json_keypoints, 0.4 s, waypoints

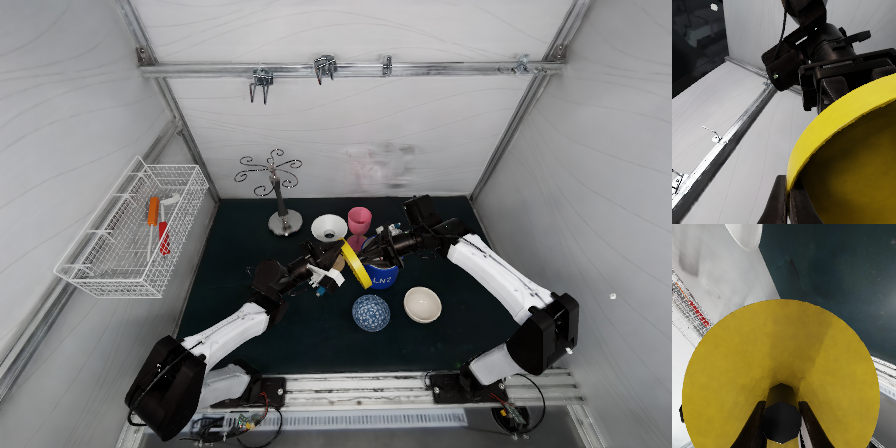R 267 -17 272, -5 89 -46, -37 -44 -81, 23. L 270 48 324, 45 -85 27, -21 -39 -90, 4. Camera -131 64 888, 64 -1 -77, -2 -100 0
{"right": {"points": [272.4, -123.4, 327.5, 274.6, -7.4, 289.9, 258.5, -26.7, 254.5]}, "left": {"points": [215.5, 150.2, 291.6, 267.1, 43.4, 313.3, 272.0, 52.7, 334.5]}}

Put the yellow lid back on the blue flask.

{"right": {"points": [271.9, -122.2, 328.2, 272.5, -8.5, 286.3, 260.1, -23.6, 258.8]}, "left": {"points": [215.5, 149.4, 291.8, 265.1, 38.9, 305.3, 273.9, 55.4, 342.9]}}
